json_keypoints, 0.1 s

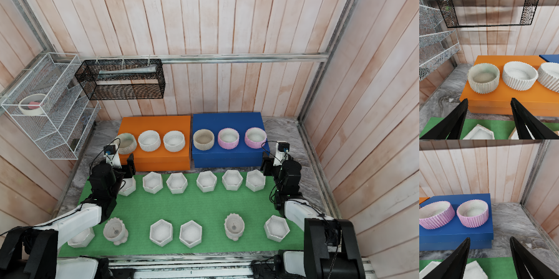R 391 -320 166, 97 -1 -23, -2 -100 -5, 68. L 397 278 173, 97 4 -23, 4 -100 -2, 67. Camera -120 -64 885, 64 -1 -77, -3 -100 -1
{"right": {"points": [274.4, -319.5, 193.5, 392.0, -276.4, 168.4, 390.6, -364.0, 164.3]}, "left": {"points": [279.8, 272.6, 200.1, 398.2, 233.8, 172.0, 394.9, 321.2, 173.7]}}

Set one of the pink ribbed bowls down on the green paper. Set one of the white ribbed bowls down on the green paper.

{"right": {"points": [286.3, -310.8, 207.6, 397.3, -271.8, 162.2, 396.8, -348.9, 160.3]}, "left": {"points": [291.5, 252.6, 215.1, 398.6, 208.8, 165.2, 404.8, 285.5, 170.7]}}
